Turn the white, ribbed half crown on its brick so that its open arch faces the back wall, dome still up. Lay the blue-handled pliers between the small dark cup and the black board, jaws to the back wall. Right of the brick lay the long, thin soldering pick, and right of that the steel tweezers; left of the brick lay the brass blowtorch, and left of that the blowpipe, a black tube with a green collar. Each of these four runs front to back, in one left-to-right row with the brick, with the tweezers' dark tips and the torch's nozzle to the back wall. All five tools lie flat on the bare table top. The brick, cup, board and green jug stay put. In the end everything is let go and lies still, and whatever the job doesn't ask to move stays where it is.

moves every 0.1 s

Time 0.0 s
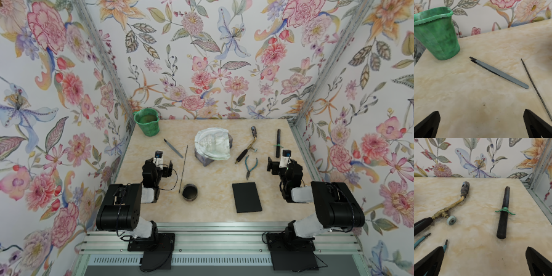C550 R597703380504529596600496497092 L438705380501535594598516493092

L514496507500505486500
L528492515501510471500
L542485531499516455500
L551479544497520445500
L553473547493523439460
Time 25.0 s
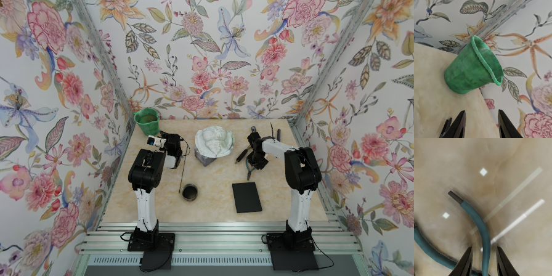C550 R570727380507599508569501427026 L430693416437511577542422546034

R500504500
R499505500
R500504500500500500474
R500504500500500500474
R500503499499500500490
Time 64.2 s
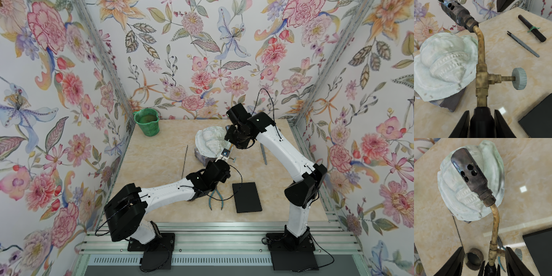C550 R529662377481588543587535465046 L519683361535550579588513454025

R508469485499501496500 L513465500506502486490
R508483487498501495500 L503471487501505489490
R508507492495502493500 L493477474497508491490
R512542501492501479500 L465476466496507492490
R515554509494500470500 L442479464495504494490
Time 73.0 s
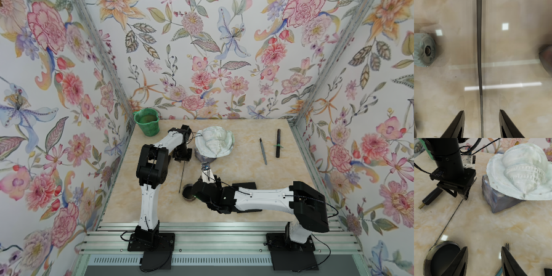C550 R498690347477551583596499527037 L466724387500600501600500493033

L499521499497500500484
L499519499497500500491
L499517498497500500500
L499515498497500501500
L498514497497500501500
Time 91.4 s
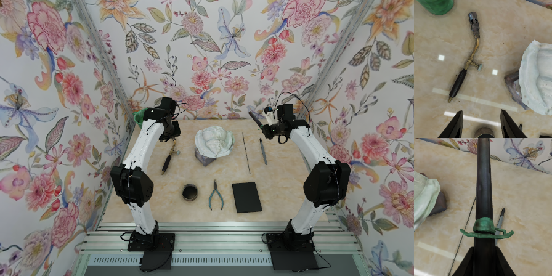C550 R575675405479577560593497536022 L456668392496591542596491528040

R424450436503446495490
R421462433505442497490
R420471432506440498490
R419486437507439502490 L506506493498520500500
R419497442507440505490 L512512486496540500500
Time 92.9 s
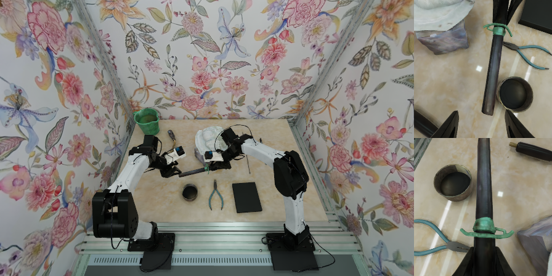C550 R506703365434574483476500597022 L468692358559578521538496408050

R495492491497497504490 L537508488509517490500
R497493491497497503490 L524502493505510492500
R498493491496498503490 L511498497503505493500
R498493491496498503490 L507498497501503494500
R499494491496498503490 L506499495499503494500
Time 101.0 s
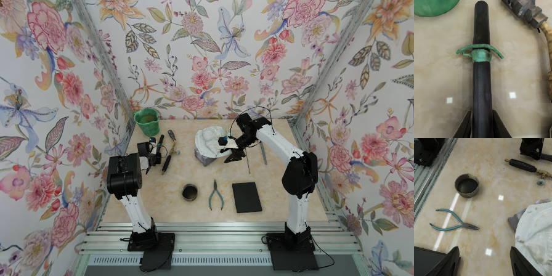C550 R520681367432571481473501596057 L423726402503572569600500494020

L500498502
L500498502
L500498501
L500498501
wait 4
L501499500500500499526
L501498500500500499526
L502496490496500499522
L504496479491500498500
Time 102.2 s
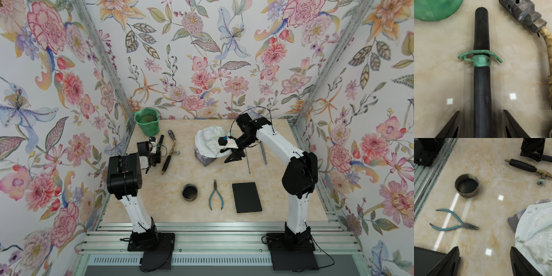C550 R520681367432571481473501596057 L423725402503572569600500495044

L503473472492500498500
L502449470495500498500
L500440476501500500500
L500447481503501500500
L503475485
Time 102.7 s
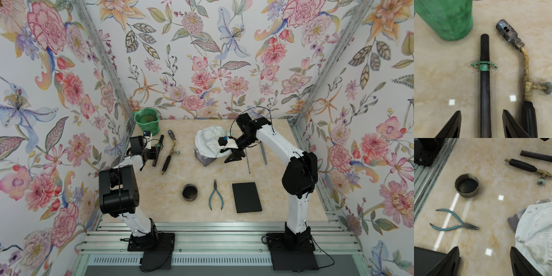C550 R520681367432571481473501596057 L422705397502569572600502496044

L504496487496501499500
L505505489495501499500
L505504491496501499500
L505503493497501499500
L505502493
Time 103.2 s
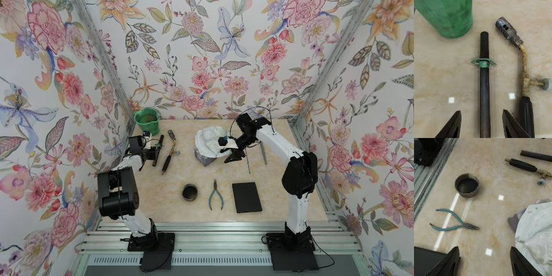C550 R520681367432571481473501596057 L422705395502571570600501496044

L504501495
L503500496
L502499497
L502500498
L502501498
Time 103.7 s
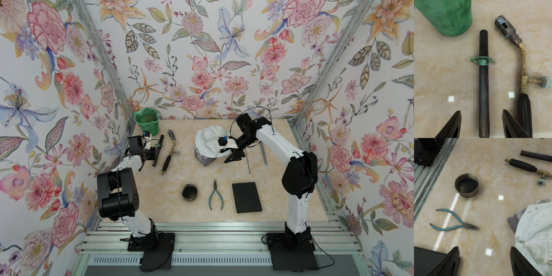C550 R520681367432571481473501596057 L422704395503572570600500496044

L501502499
L501503499
L500503499
L500503499
L500502499
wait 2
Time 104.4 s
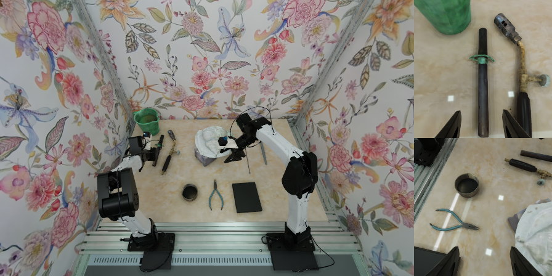C550 R520681367432571481473501596057 L422705394503572569600500496044

hold
hold
hold
hold
hold
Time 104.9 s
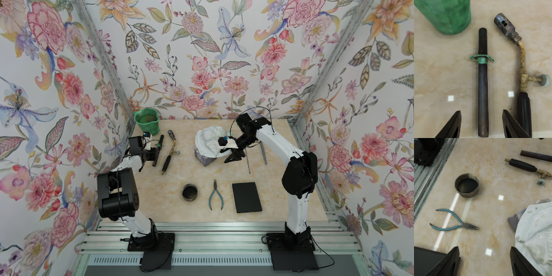C550 R520681367432571481473501596057 L422705394503572569600500496044

hold
hold
hold
hold
hold
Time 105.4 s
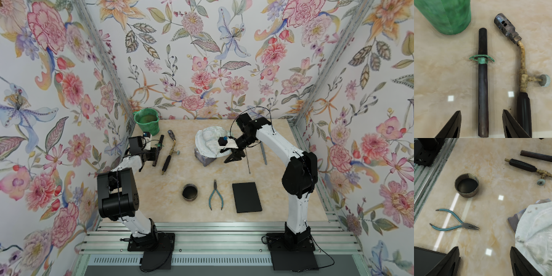C550 R520681367432571481473501596057 L422705394503572569600500496044

done
